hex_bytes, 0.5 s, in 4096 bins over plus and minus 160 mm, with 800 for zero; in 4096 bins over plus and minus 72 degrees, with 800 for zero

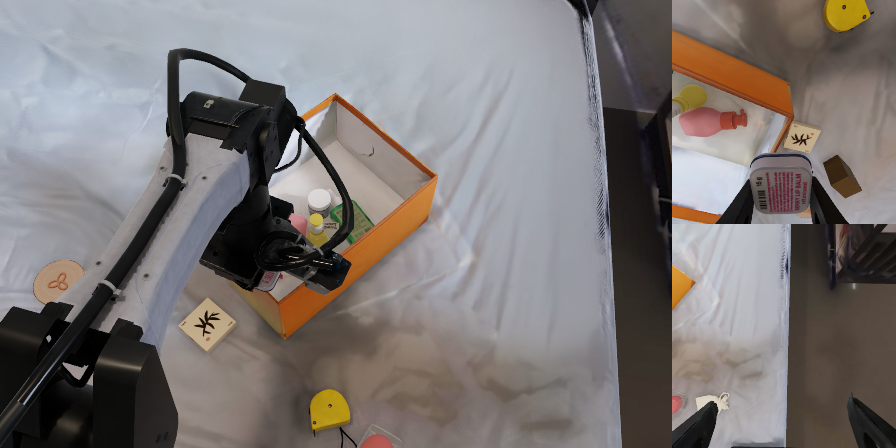R 370 492 229, 8 88 48, 99 -1 -15, 92. L -95 648 335, -2 100 -1, -40 -1 -92, 37. Camera 815, 0 85 52, 100 0 0

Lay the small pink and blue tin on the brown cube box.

800800800800800800000235B5AA2B7E1803535D85
